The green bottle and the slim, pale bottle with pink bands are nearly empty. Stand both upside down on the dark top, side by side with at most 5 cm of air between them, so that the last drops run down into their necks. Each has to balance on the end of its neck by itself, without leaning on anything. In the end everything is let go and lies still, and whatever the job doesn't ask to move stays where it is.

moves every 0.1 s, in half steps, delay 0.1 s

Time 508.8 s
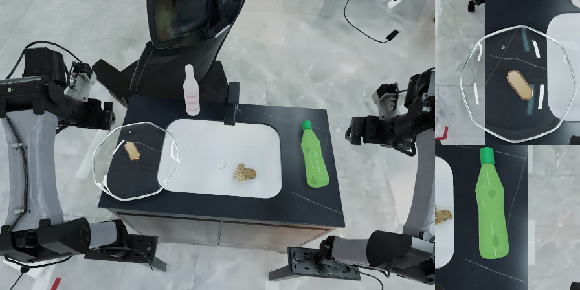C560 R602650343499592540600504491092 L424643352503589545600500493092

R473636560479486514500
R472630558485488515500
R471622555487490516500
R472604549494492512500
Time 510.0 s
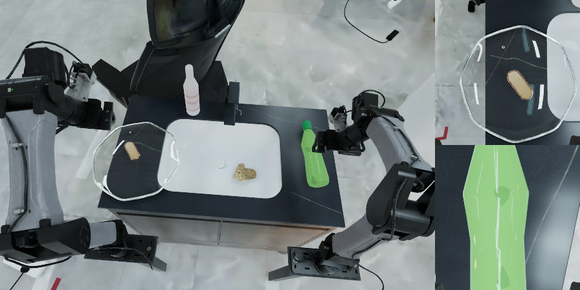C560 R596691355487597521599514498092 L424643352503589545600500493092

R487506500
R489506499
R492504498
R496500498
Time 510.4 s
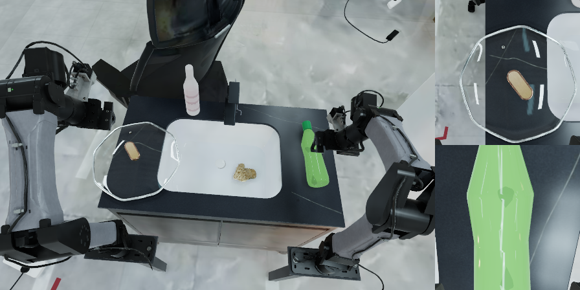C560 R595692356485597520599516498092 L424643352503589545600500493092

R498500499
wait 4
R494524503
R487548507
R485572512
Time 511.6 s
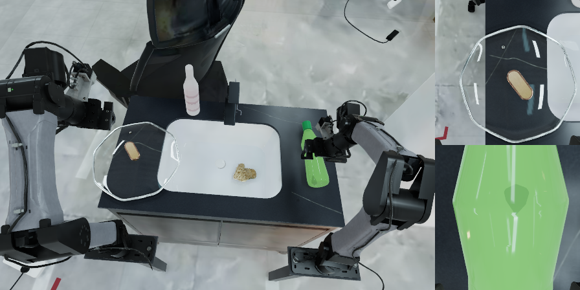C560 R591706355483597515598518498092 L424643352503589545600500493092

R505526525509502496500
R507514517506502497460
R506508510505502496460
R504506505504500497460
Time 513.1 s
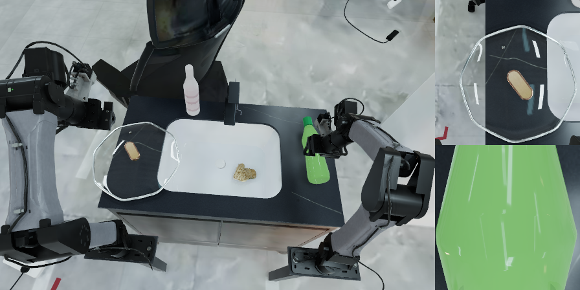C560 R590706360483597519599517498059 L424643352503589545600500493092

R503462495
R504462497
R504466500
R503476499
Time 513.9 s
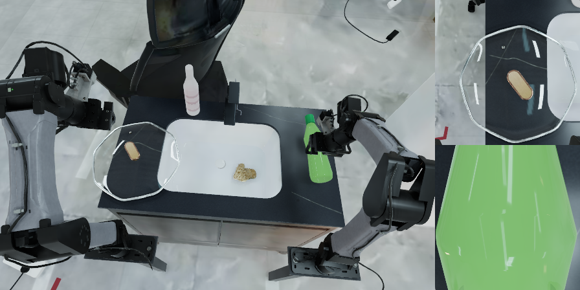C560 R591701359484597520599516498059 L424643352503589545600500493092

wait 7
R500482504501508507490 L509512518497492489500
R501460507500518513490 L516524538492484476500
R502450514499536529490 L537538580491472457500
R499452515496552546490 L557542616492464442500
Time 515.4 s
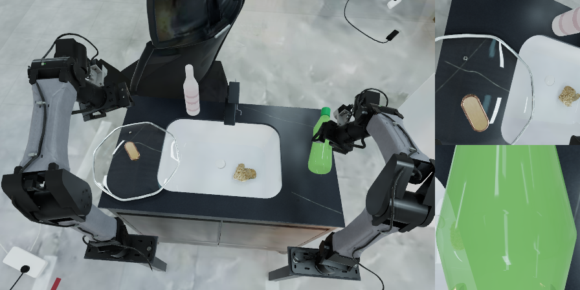C560 R594692363471591528587538467059 L433657372525590536592466521092

R500478518480570577490 L579504609485450416500
R498476517476568580490 L575508598478452416500
R494470512473566583490 L570510586472454415500
R490464511471562586490 L568508581467456417500
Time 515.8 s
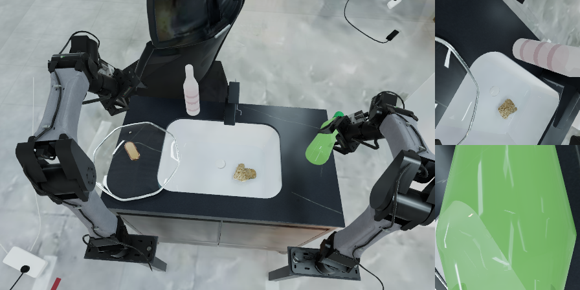C560 R596688366455582536555557439059 L442663387546581537565441548092

R486460509469558590490 L565506575462460417500
R487456507466556591490 L562506571457464419500
R486452506464552594490 L558508562454468420500
R487446507462548595490 L554508556450472419500
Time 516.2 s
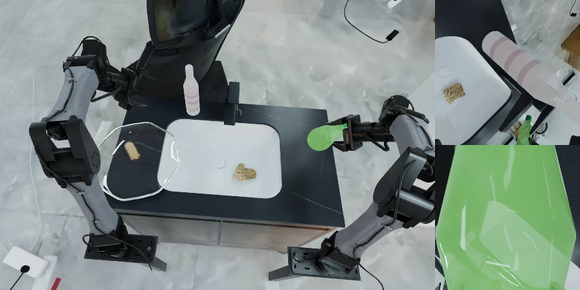C560 R597683367440568542514560422059 L450670397566568533528437573092

R490444506460546599490 L551510549444476421500
R495444506459542600490 L548510546441478422500
R498448504460538599490 L547510540440484426500
R502452505461534597490 L545508535440488430500
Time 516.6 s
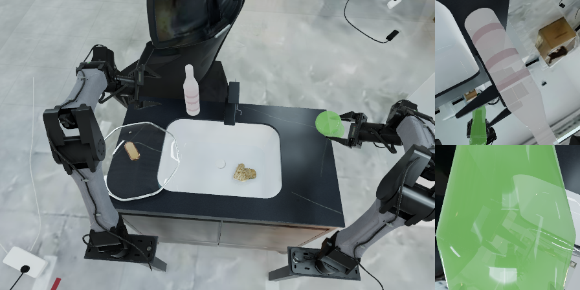C560 R597677368427550547475545414059 L456676404582551527497457590092

R506464505464530590490 L543506529445494437500
R509474505466526582490 L544504523450500445500
R508498502473518569490 L550498517461506455500
R507520499479514557490 L551494515469510464500
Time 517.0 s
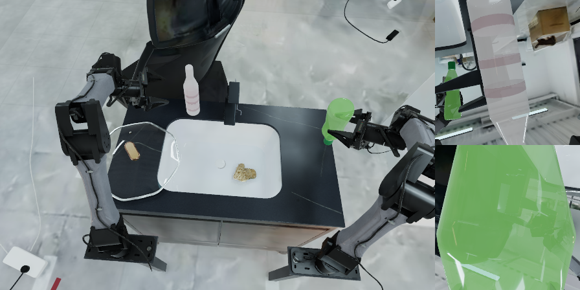C560 R597673369421532552452520414059 L460682409591535521483486598092

R504524497486510544490 L541490508480508474500
R505516496492508532490 L526486502488506480500
R509502500499506524490 L514486498492504485500
R509500500501506521490 L508490497495504488500
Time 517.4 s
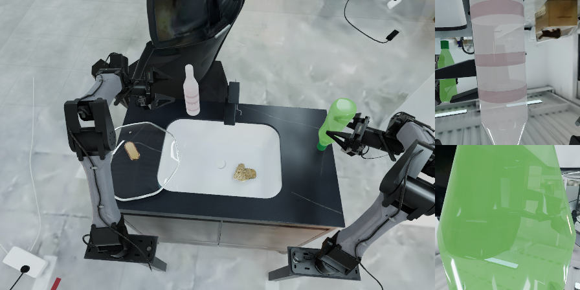C560 R597675369419526552448507415059 L465682411594528517484496599092

R509502500499506520490 L507492495494504490500
R507502499499504520490 L507494495496504491500
R505504498500504518490 L507496495496504491500
R501502498500502513490 L506498497497504494500
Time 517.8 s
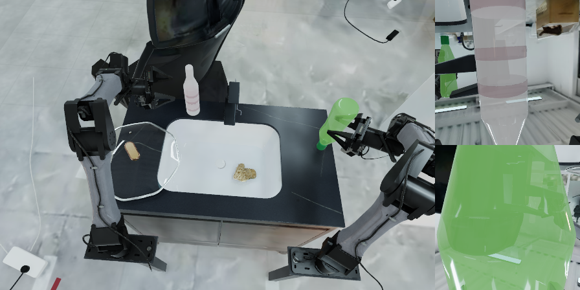C560 R598676369419522554446504416059 L466681411595526516484497599092

R497496496501500507490 L504502497
R500494500
hold
hold
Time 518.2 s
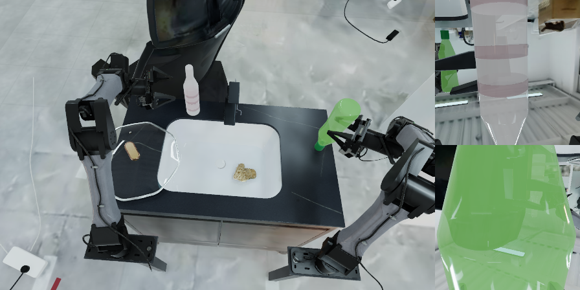C560 R598676369418518554445502416059 L466681411596523515485498599092

hold
R500496500
R500496500
hold
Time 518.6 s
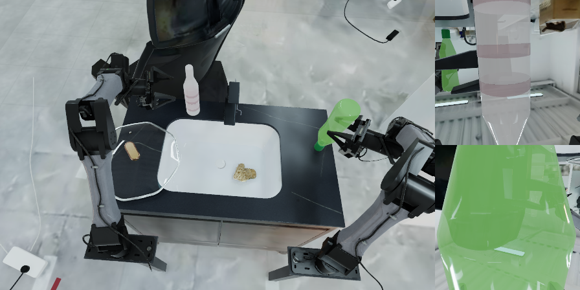C560 R598676369418518554445502416059 L466680411596523514486498599092

hold
hold
hold
hold
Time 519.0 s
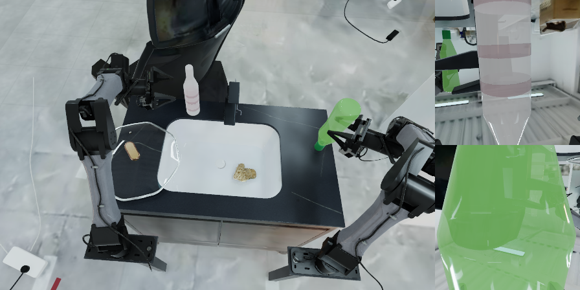C560 R598676369418518554445502416059 L466680411596524514486498599092

R500508500497500501490
R500518500496500500490
R500522500
R500526500
R500526500
R500524500
R500522500
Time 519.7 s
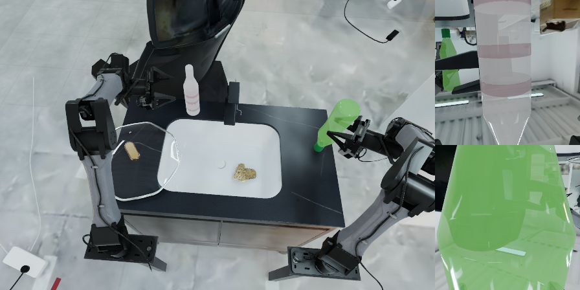C560 R598677369418518554445500416059 L466680411596524514486498599092

R498520499
R499518497
R501518498
R499518497499500497533
R498518499499500497533
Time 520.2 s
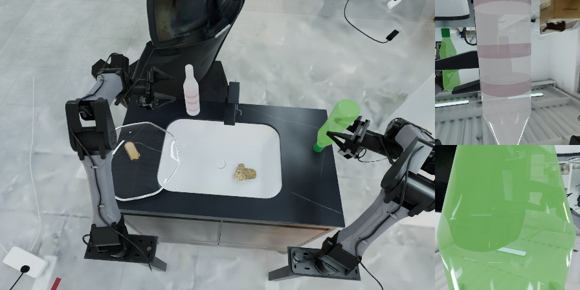C560 R598678369418518554445499416061 L466680411596524514486498599092

R500514500499500497528
R502510501
R502506501
R500504500
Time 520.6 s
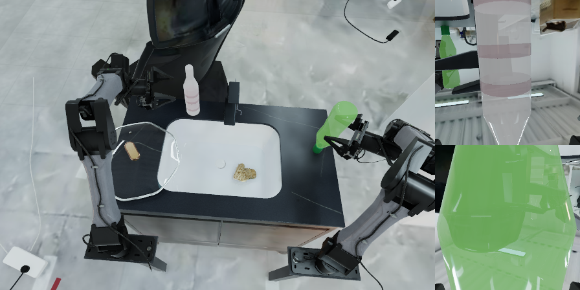C560 R598679369418518554445500416091 L466680411596524514486498599092

hold
hold
hold
hold
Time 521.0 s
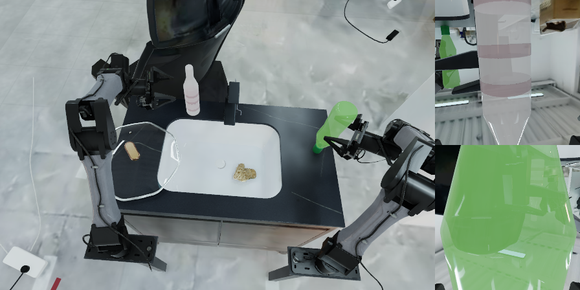C560 R598680369418519554445501416091 L466680411596524514486498599092

hold
R518496487499508502500
R536492474499514502500
R560488441493526505500 L524508506499504502500
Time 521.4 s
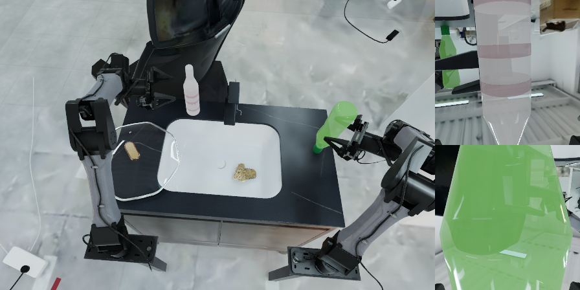C560 R599681368418519555444498417091 L466680411596524514486498599092

R571476415488534505500 L549516510499510502500
R541482400467532519500 L571524510497514501500
R505492399448524531500 L583530505493518501500
R472504406434514544500 L571530499491514500500
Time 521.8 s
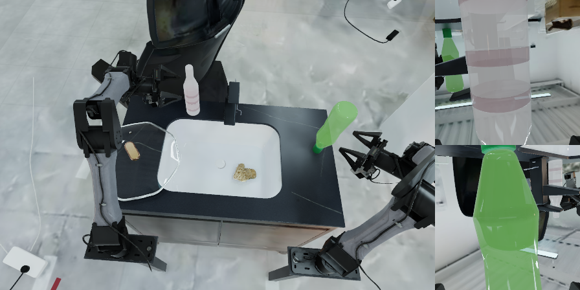C560 R611682356429521568430487430091 L474682413597524509492495600092

R457512410425508553500 L555522499491512500500
R454504415428508551500 L534516495490506502500
R459496420434506549500 L521510499493504501500
R461486428445506541500 L510510494493502501484
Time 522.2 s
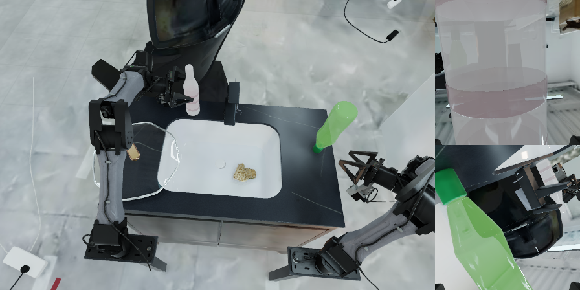C560 R607687343428526564433451445091 L483685413597524502499496600092

R467482438452504536500 L505510496493500501484
R472478454466502525500 L502510496493500501460
R477474470477500517500 L500510496493500501460
R481474481486498513500 L500510496493500501460
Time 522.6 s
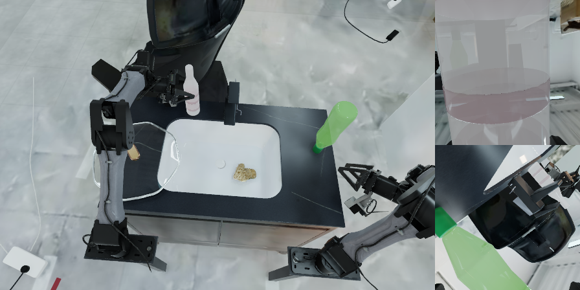C560 R604689336426528562439433458091 L484685413597524502499496600058

R483472484490498511500 L500510496493500501460
R485474485491498509500 L500510496493500501460
R485474485491498509500 L500510496493500501460
R488476489492500507500 L501496494493500501490
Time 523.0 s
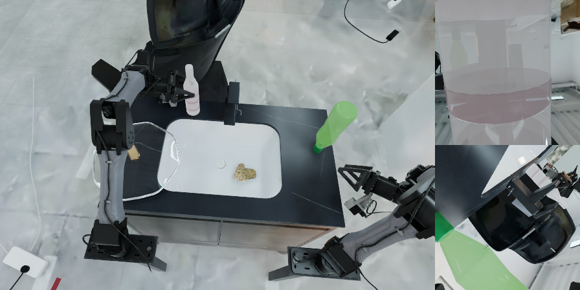C560 R603688335426529560440431459091 L484684413597524502499496600053

R489482490495500506500 L501482494
R494488495495500506500 L501458494
R496496495495500506500 L502434496
L501440498
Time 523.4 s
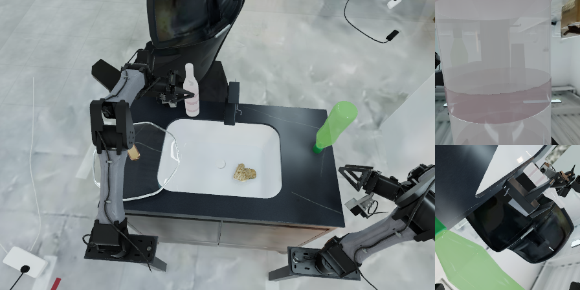C560 R602685334425528560442429461091 L484683413597525501499500600053

L501458498
L502480496
L502486496
L500484500
